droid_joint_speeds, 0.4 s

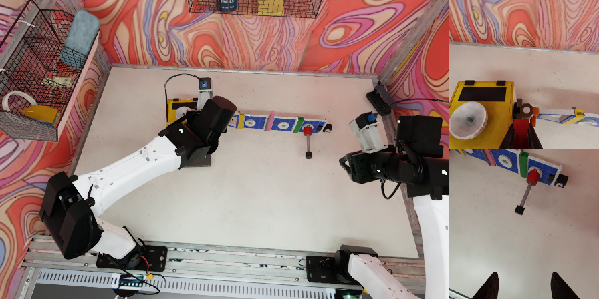R joints -2 58 71 -71 -15 -18, 232 -270 251, 52 22 -82, 36 -93 -3, 46. L joints -43 86 71 -24 -42 -29, 377 104 239, 87 9 -48, 10 -99 1, 12. Camera -87 24 853, 48 3 -88, 6 -100 0

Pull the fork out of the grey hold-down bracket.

[0.00, 0.00, 0.00, 0.00, 0.00, -0.01, 0.49, 0.00, 0.00, 0.00, 0.00, 0.00, 0.00, 0.92]
